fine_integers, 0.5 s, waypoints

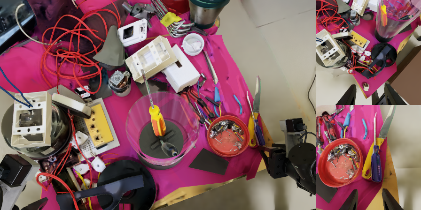R 216 -273 62, 62 18 -77, -2 -97 -24, 39. L 200 255 335, 39 -40 -83, -71 -71 1, 44. Camera 142 48 863, 31 -7 -95, -21 -98 0
21637,-27329,6189,-27539,1515,-9452,3885,19981,25519,33474,25852,-10700,7868,4441

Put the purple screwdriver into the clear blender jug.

22874,-28144,6915,-27210,1370,-11066,3865,19988,25524,33461,25856,-10698,7865,4496
